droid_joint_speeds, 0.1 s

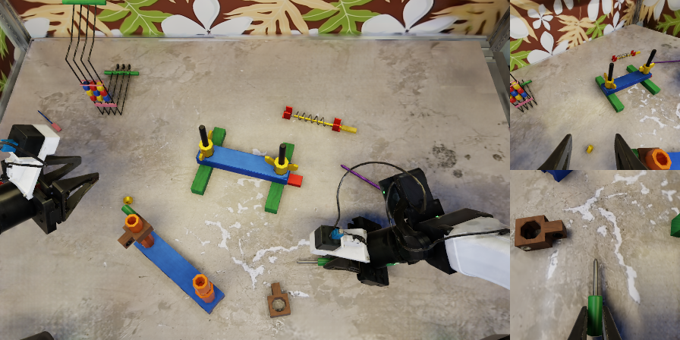R joints 18 82 27 -17 -39 -64, 189 -128 25, 1 65 -76, 100 -2 -1, 12. L joints 20 55 32 -20 53 36, 279 263 188, 69 -60 -41, -66 -75 0, 40. Camera -6 -5 720, 48 1 -88, 1 -100 -1

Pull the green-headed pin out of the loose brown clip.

[0.02, 0.08, -0.08, 0.15, 0.01, -0.01, 1.00, 0.03, 0.01, 0.00, 0.06, 0.06, 0.11, 0.57]
